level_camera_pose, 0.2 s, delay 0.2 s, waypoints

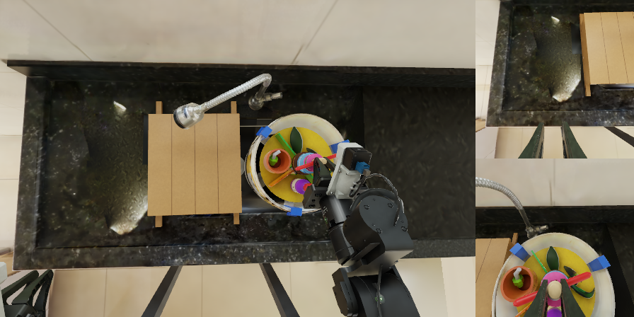R 203 455 30, 0 60 80, 100 0 0, 16. L -317 431 -174, 0 82 57, 100 0 0, 22. Camera 692, 6 99 8, 100 -6 0
R551614258500560580600500500016 L421608207500582557600500500022

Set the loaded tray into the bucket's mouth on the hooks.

R550617258500562578600500500000 L421608206499582557600501501022
